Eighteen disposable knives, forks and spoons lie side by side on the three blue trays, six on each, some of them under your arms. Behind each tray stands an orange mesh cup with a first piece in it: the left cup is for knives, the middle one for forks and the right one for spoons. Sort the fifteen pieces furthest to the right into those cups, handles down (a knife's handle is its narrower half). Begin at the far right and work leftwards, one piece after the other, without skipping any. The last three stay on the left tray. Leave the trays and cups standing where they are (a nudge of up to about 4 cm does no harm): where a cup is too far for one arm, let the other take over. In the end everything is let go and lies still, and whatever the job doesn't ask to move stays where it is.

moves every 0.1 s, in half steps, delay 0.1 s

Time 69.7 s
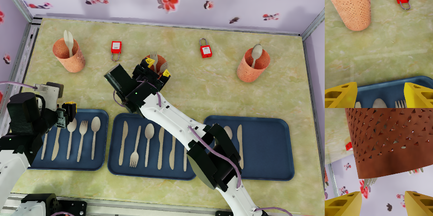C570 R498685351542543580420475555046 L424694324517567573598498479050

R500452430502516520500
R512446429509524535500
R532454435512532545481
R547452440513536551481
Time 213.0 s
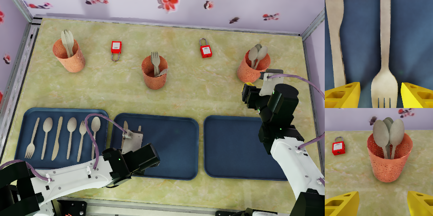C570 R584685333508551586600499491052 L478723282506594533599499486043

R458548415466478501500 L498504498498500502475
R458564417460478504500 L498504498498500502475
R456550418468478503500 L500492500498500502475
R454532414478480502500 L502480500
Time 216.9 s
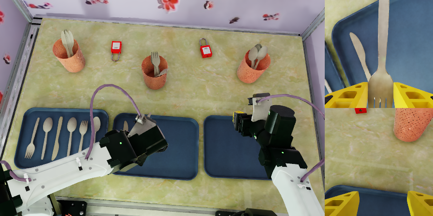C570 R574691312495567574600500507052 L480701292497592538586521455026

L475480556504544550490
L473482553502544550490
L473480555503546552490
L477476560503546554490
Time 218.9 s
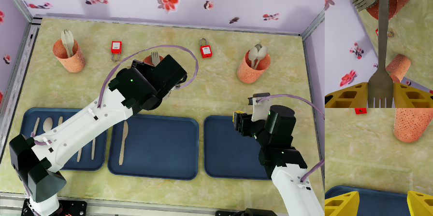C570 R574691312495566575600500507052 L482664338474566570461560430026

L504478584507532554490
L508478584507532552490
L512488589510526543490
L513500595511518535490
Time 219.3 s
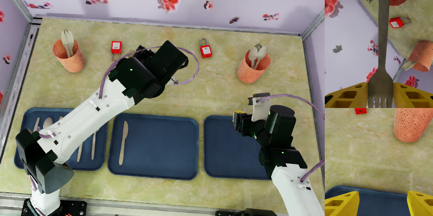C570 R574691312495566575600500507052 L483659347472559576437549439026

L514536583505514532490
L516562569499512530490
L521582550495512529490
L522588538492512527490
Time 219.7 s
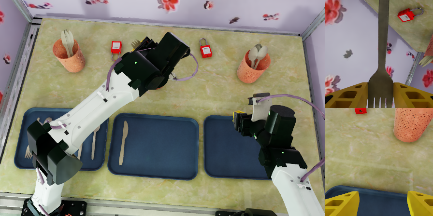C570 R574691312495566575600500507052 L485661356472555578425539446026

L521592528490510525490
L518596520490510525490
L514592519490508521490
L509586513492506519490
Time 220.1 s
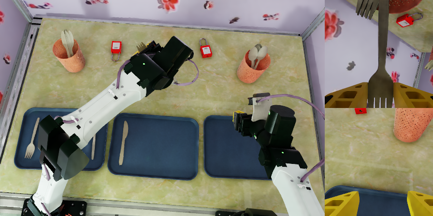C570 R574691312495566575600500507052 L488670358470556577419528449026

L509576511493504515490
L509572509493504513490
L511570509493504513490
L511570507493504513490
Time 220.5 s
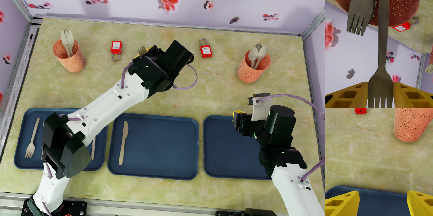C570 R574691312495566575600500507052 L488674358469557576417523449026

L510570505495502510490
L508570503495502510490
L508568503495502510490
L509564505495502510490
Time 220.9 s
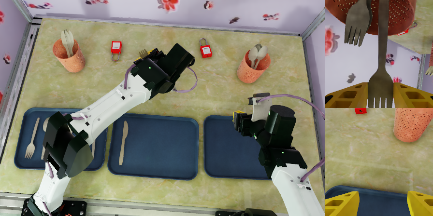C570 R574691312495566575600500507052 L488678357469558576416520450026

L507558507497502508490
L505554508497500508490
L505550508497500506490
L505548508497500506490
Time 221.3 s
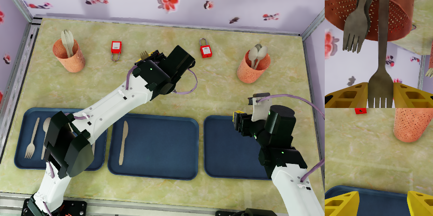C570 R574691312495566575600500507052 L489680357468558575415518450026

L505546508499500506490
L505544508499500506490
L503540506499500506490
L500526504
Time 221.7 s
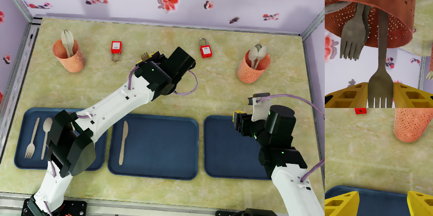C570 R574691312495566575600500507052 L489683358468558575415517450026

L500510504
L500496502
L498494502
L498496500
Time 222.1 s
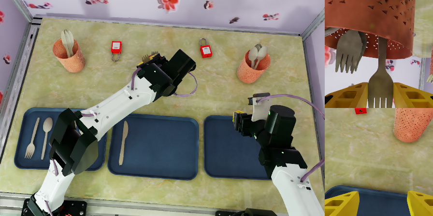C570 R574691312495566575600500507052 L489686358467558574415515450026

hold
hold
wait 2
L500498498500500500522
L500496500500500500522
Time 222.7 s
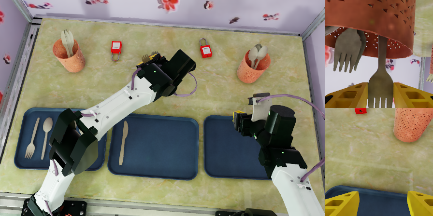C570 R574691312495566575600500507052 L489686358467558575415515450027

L500496500500500500520
hold
L500496498
L500496498
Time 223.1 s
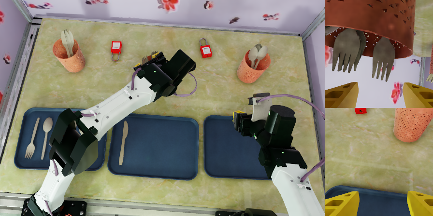C570 R574691312495566575600500507052 L489686358467558575415515450047

L501486488
L502478480498500502500
L502460458498494498500
L501440440497488492500
L494436434500474480500
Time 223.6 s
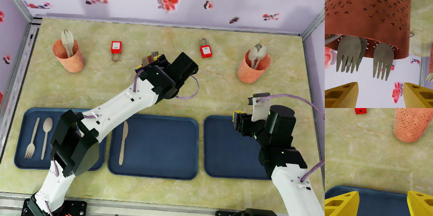C570 R574691312495566575600500507052 L491685355466558574414514450047

L486442437503464470500
L473464442505456463485
L465486445503454462485
L463498449501452462492
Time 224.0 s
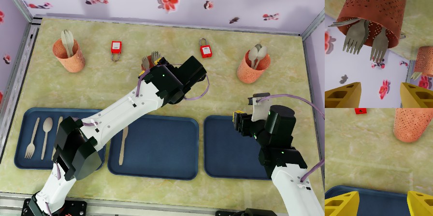C570 R574691312495566575600500507052 L492680347464561571425526440037

L467500451500452458500
L473502448500452456500
L477504450498450456500
L477506448498450456500
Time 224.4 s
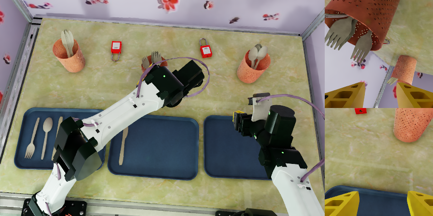C570 R574691312495566575600500507052 L489682343460565565442537428033

L477508448496450456500
L479510450496448456500
L477512448494448458500
L475514446492446459500
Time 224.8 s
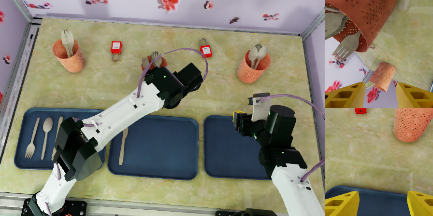C570 R574691312495566575600500507052 L487686337460572556471548417033

L473514446492446461500
L471512448492446461500
L471506450492444461500
L473500450492444461500
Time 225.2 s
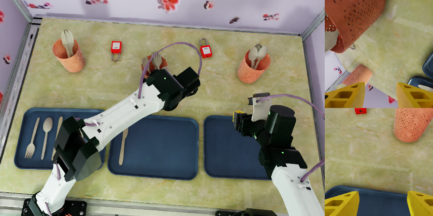C570 R574691312495566575600500507052 L486692331461579547498550413033

L476498452492442459500
L472500454492440461500
L470502457490440461500
L472502460492440461500
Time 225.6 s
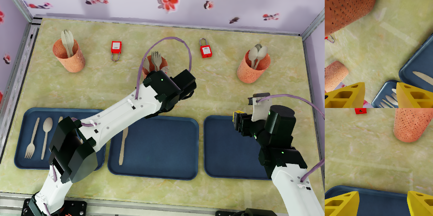C570 R574691312495566575600500507052 L485696326464586537525547415033

L478502462492440461500
L487500465494440458500
L491500469496438456500
L491500469494438456500
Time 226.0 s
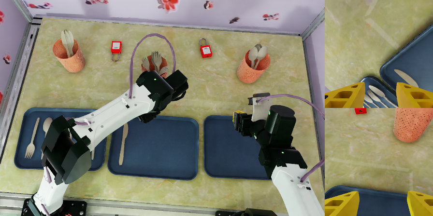C570 R574691312495566575600500507052 L481699321467591526548540422033

L493500470494438456500
L498500474496438456500
L500500474494440458500
L502498474494440458500
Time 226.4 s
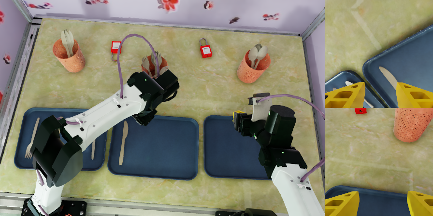C570 R574691312495566575600500507052 L479703316475596516574529439033

L502498476494438458500
L502496476494438458500
L504494480494438456500
L504494480494440456500
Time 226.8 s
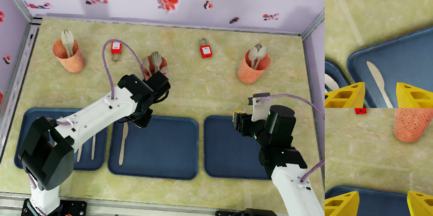C570 R574691312495566575600500507052 L478707312485599508590517460033

L502496478494440458500
L496494478493452466500
L492490481494464474500
L491486485494474480500
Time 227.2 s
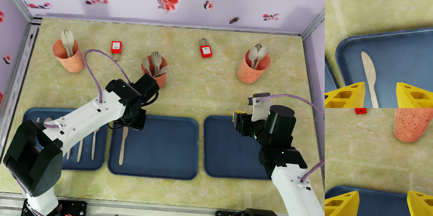C570 R574691312495566575600500507052 L476710308495600504598505482033

L489486485495480484500
L489484485495484486500
L493482489497488488500
L493482489497488488500
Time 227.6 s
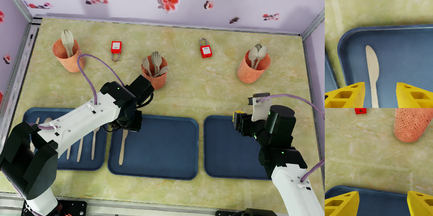C570 R574691312495566575600500507052 L474711306497600502599504488033

L491482489497490490500
L487484487495490490500
L489484489495490490500
L493482491495490490500
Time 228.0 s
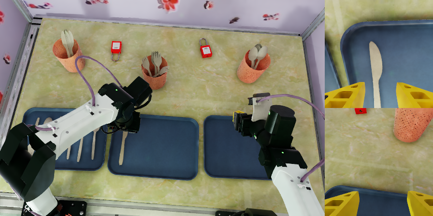C570 R574691312495566575600500507052 L472711305496600501599504489033

L497482492497490488500
L499480494497492488500
L499480494497492488500
L500480496497492488500
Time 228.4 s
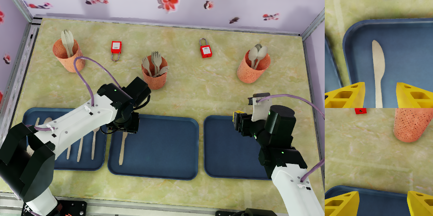C570 R574691312495566575600500507052 L471711304496600501599504490033

L499482494497492490500
L501490494497496494500
L499498492
L497504494
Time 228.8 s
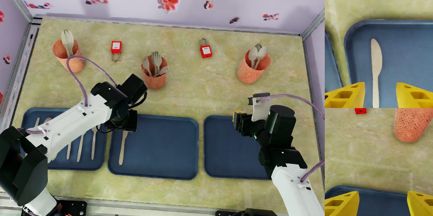C570 R574691312495566575600500507052 L472708304502600501600499493033

L497504494
hold
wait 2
L494520501
L490538503
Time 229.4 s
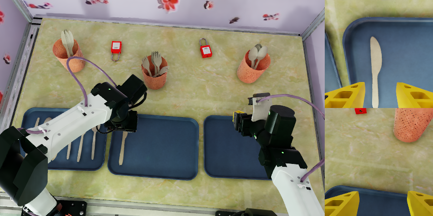C570 R574691312495566575600500507052 L472709304502600500600498493033

L492558505
L499568514
L508562517
L510558519
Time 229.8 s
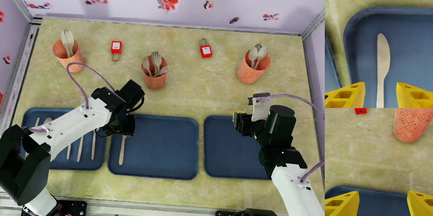C570 R574691312495566575600500507052 L469715302500600498600500494033

L510546519
L507540515
L505534514
L503534510
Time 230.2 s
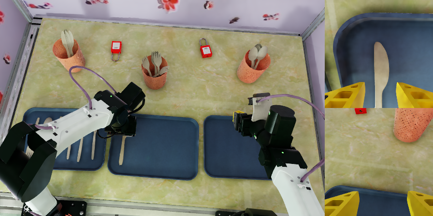C570 R574691312495566575600500507052 L470719303502600500600498494033

L503534510
L501534508
L501532508
L501528508
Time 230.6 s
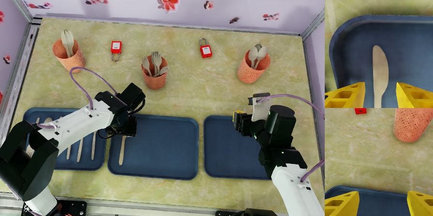C570 R574691312495566575600500507052 L470720303502600500600498494033

L501526508
L501524508
L501524508
L501520506
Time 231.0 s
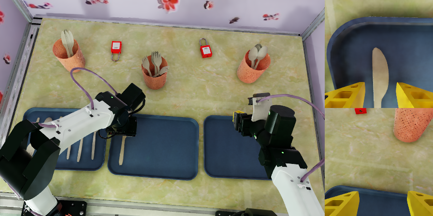C570 R574691312495566575600500507052 L470722303502600500600498494033

L502510504
L502506504
L502506502500502500467
L500506502498500502467
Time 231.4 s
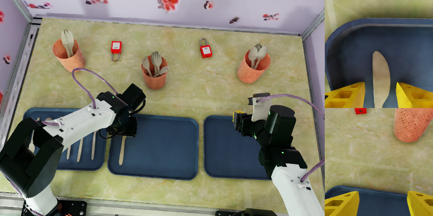C570 R574691312495566575600500507052 L470723304501600500600499494024

L502500500498500500486
L502500500500500500485
L504488502500500500485
L504474502
L504452502
L504430502
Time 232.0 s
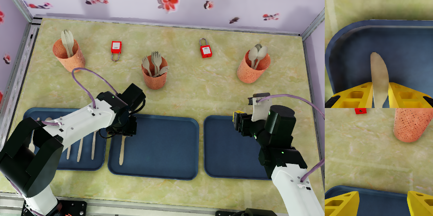C570 R574691312495566575600500507052 L470723304501600500600499494016

L504420500
L500416496
L497428492
L495438492
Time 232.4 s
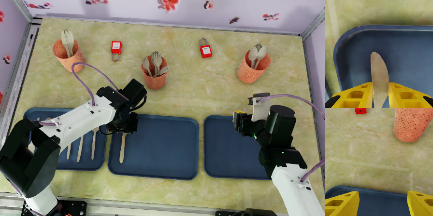C570 R574691312495566575600500507052 L471718305501600499600499494016

L497448492
L497454494
L500454496
L502454498
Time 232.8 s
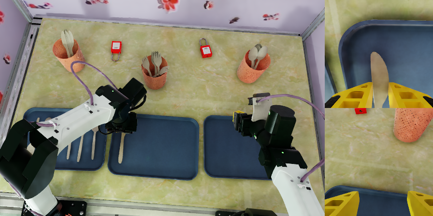C570 R574691312495566575600500507052 L470716304499600498600500494016

L502458500
L502474500
L500492496
L497504494
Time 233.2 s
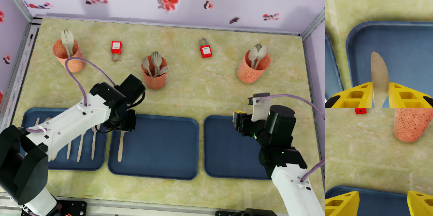C570 R574691312495566575600500507052 L471710305502600501600498494016

L500506496
L502506498
L502504500
L500504500
L500504500
L500504500
L500504500
L500504500
L500504500
L500504500
L493496513504500500490
L488490523508502501490
L480476540516504501490
L471464559524504500490
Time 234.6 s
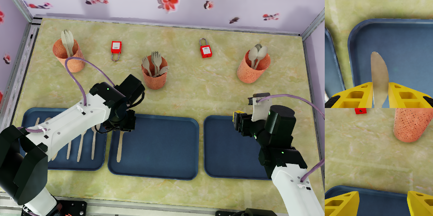C570 R574691312495566575600500507052 L470710305501600500600499494016

L467450575532506499490
L468438585538508499490
L474432593544510498490
L476430594546510498490
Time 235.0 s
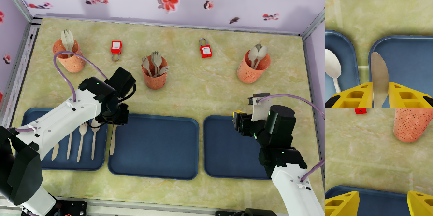C570 R574691312495566575600500507052 L464706311500600507600501493016

L476430594546508498490
L477428598546508498490
L475424601546506496490
L475420601548506496490
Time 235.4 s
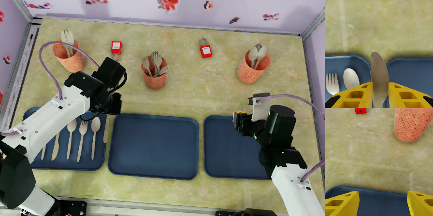C570 R574691312495566575600500507052 L459700321501598520600501490016

L473416599548504496490
L473412599550504498490
L473410601552504497490
L473408601552504497490
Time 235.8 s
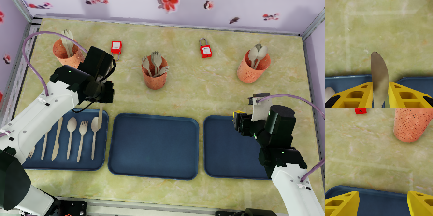C570 R574691312495566575600500507052 L455694331502594533599501490016

L471404603552502497490
L469398603554502497490
L469394603556502499490
L467392601556502499490
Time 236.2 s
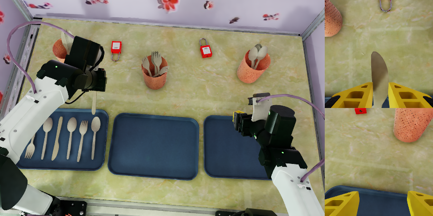C570 R574691312495566575600500507052 L450687342503589546599502489016

L467388603558502499490
L467382603560502499490
L467378603562502500490
L467376601562502500490
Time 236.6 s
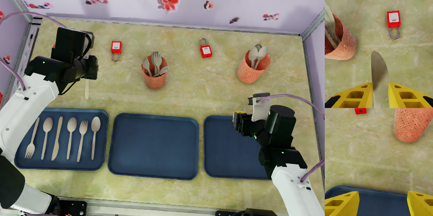C570 R574691312495566575600500507052 L444680352503581559599503489016

L467370601564502500490
L465368602566502500490
L465366600568502500490
L465366598568502500490
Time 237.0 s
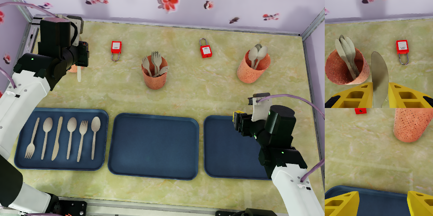C570 R574691312495566575600500507052 L438671363502569573599507491016

L465364598570502500490
L464364596570504500490
L464368594572502500490
L464376590572502500490
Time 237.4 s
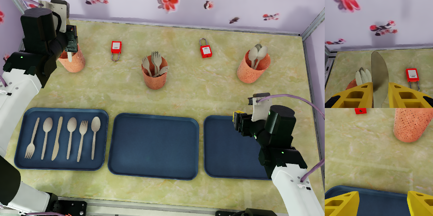C570 R574691312495566575600500507052 L431659373501551586599509494016

L461408580564498498490
L458434570558496497490
L462470552548496494490
L467504537537496493490
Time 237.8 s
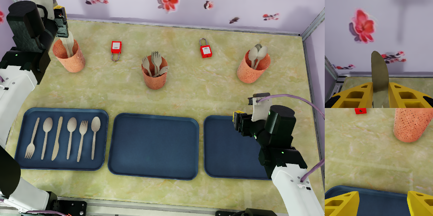C570 R574691312495566575600500507052 L425650382500533595600508498016

L476532522529496491490
L481540516525496490490
L485540507523498490490
L484538503523498490490
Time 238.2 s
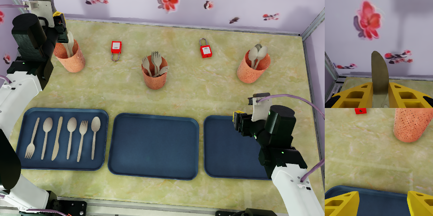C570 R574691312495566575600500507052 L421660384497527596600506501016

L486538501521496490490
L488540499519496490490
L490538499517498490490
L490532499515498493490
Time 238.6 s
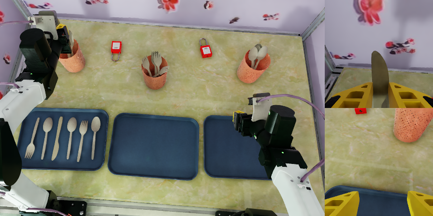C570 R574691312495566575600500507052 L420671382497528596600502502016

L490520501515498493490
L492512503514498495490
L492508505514498495490
L492508505512498497490
